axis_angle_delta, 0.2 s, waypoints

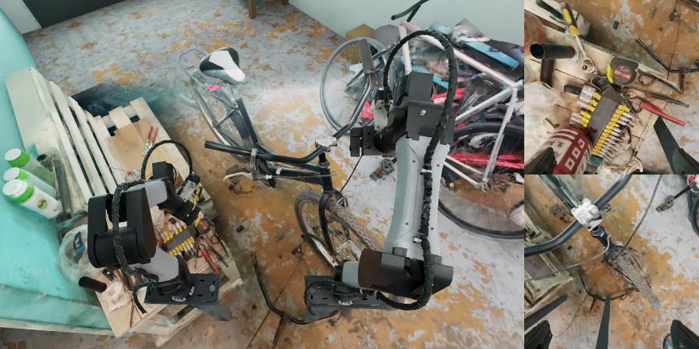R 283 -271 564, 47 0 -89, 0 -100 0, 93. L 252 273 249, 21 -2 -98, -47 -88 -8, 93. Camera -139 -25 1111, 53 3 -85, 2 -100 -3

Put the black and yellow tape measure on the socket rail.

left position: 1.7 -0.4 -3.6; rotation: 0.42 -0.27 -0.87 10.2
